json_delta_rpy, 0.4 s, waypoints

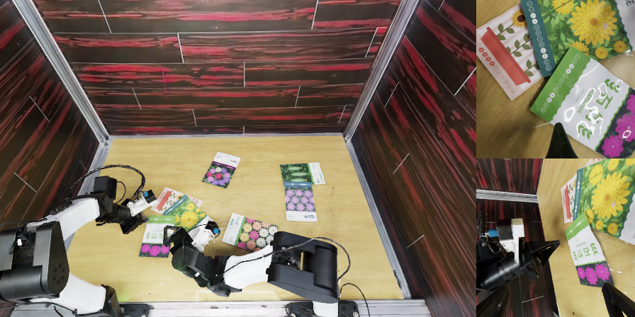R 199 135 119, 70 61 -36, -21 -31 -93, 95. L 292 267 53, 25 -41 -88, -84 -54 0, 0. Camera -115 -64 883, 63 0 -77, -1 -100 -1

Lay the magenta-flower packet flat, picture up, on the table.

{"right": {"position": {"x": -33.9, "y": 18.1, "z": -12.1}, "rotation": {"roll": 3.2, "pitch": 2.6, "yaw": -1.1}}, "left": {"position": {"x": -3.8, "y": -5.7, "z": -1.1}, "rotation": {"roll": -1.5, "pitch": 0.6, "yaw": -1.0}}}
